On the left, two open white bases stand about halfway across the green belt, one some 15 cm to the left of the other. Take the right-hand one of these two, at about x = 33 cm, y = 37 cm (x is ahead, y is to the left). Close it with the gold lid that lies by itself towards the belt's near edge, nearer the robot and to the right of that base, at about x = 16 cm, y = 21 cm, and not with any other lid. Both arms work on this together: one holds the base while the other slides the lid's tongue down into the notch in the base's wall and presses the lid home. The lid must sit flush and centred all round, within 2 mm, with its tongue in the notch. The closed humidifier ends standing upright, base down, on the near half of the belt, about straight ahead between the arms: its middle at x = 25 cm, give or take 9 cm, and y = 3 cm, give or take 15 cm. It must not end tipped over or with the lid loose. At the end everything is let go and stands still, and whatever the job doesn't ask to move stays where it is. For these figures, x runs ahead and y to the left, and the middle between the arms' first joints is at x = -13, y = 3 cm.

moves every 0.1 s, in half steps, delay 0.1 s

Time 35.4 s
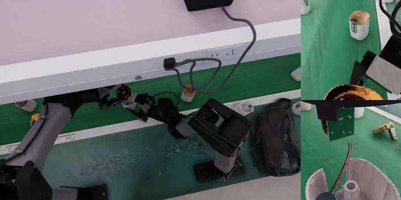C569 R477683318412521542541493591059 L477658319586543525525507403055

L503532494491500496490
L503532493491500496490
L502532492488502498490
L502532490488502498490
L502526492490502498490
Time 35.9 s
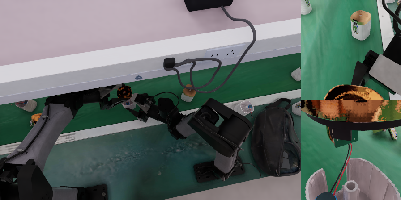C569 R477683318412521542541493591059 L478659320587543526526506404055

L502516490492502498490
L501506494
hold
hold
L500508498
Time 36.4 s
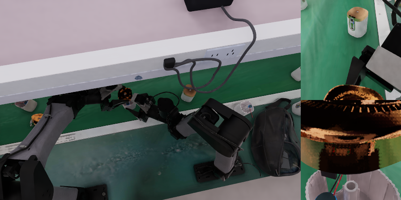C569 R477683318412521542541493591059 L478662319587543524525503403055

L500514500
L500518500
L500520500
L500520502
L501520506
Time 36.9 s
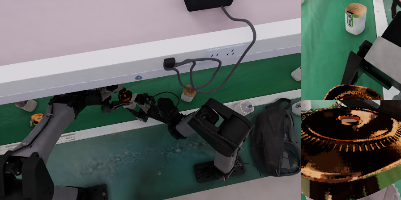C569 R477683318412521542541493591059 L478664318587544522525500403055

L501522506
L501522506
L501520504
L501516504
L501516504
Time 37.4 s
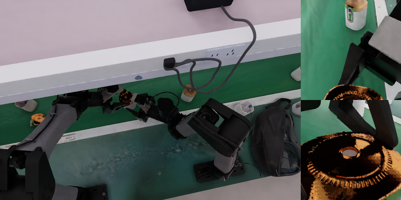C569 R477683318412521542541493591059 L478669318587544522525501403055

L501516506
L501516504
L499512504
L499506504
L497504504
